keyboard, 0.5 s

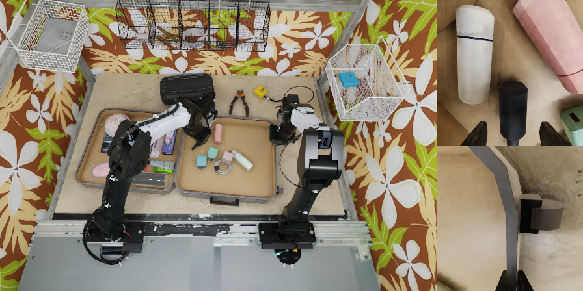R 252 906 504, -15 99 7, 98 15 -8, 9. L -59 910 525, 11 98 13, 77 0 -63, 50. Camera 958, 2 88 47, 100 -2 0

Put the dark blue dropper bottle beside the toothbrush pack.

R> x4 L> f9 w1
